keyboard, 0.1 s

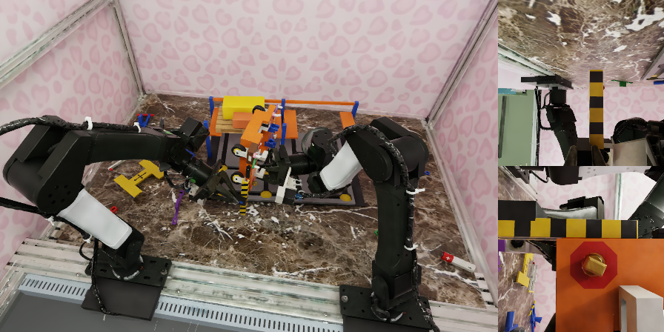R 9 582 523, -98 -5 -18, 6 -100 -4, 31. L -34 623 458, 79 55 -27, 33 -1 94, 12. Camera 746, 0 74 67, 100 0 0

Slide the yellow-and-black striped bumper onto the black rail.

R> x31 L> x12
